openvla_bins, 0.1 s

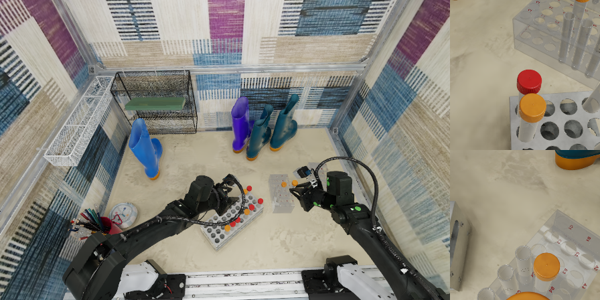R 259 148 803, -51 -11 85, 77 -50 40, 15. L 29 168 806, 71 -6 70, 56 64 -52, 42. Camera 887, -1 -63 -78

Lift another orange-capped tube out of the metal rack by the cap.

127 126 129 128 128 128 27 128 128 128 128 128 128 117
